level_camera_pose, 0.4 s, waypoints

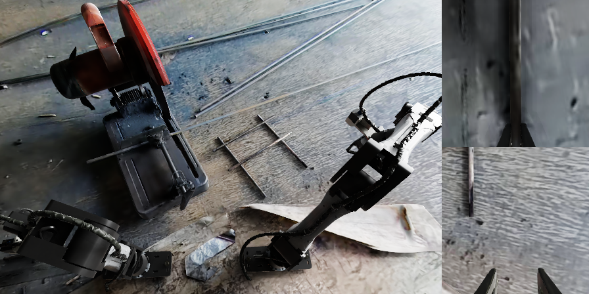R 439 714 429, -26 90 34, 82 2 57, 39. L -519 841 134, -44 89 -9, -18 1 98, 10. Camera 842, 0 86 52, 100 0 0
R610678357474590534582502557039 L370710283456589491482501598010

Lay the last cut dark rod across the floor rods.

R610678357474590535582502557038 L372698285459591494485500599000
